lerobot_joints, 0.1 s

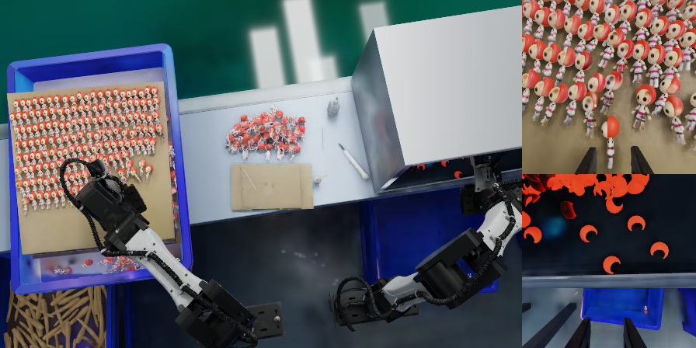R joints -60 100 61 -36 -24 -56, 233 -434 56, 47 1 -88, -2 -100 -3, 26. L joints 40 89 66 -33 10 16, 325 395 149, 53 21 -82, 35 -94 -1, 27. Camera 29 110 1413, 23 -3 -97, -15 -99 0
{"right_j1.pos": -60.1, "right_j2.pos": 100.3, "right_j3.pos": 60.6, "right_j4.pos": -36.4, "right_j5.pos": -24.3, "right_j6.pos": -55.8, "right_grip.pos": 28, "left_j1.pos": 39.7, "left_j2.pos": 89.2, "left_j3.pos": 66.0, "left_j4.pos": -33.4, "left_j5.pos": 10.2, "left_j6.pos": 16.1, "left_grip.pos": 28}

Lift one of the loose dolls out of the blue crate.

{"right_j1.pos": -58.2, "right_j2.pos": 102.3, "right_j3.pos": 61.3, "right_j4.pos": -29.6, "right_j5.pos": -21.5, "right_j6.pos": -45.2, "right_grip.pos": 27, "left_j1.pos": 40.0, "left_j2.pos": 89.9, "left_j3.pos": 65.3, "left_j4.pos": -33.5, "left_j5.pos": 10.1, "left_j6.pos": 14.1, "left_grip.pos": 27}
